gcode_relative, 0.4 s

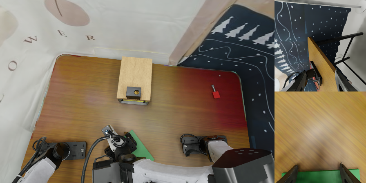R 36 69 15, 40 24 -88, 55 -84 2, 70. L -303 -76 88, 4 -89 -45, 1 45 -89, 50. Camera 85 -3 609, 27 -3 -96, -4 -100 2

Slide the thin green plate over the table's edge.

T1 G91 G1 X-24.5 Y-16.6 Z-0.1 A0.3 B-0.1 C2.5 S70.1
T2 G91 G1 X0.6 Y0.6 Z-1.0 A0.0 B-0.1 C-0.1 S50.3
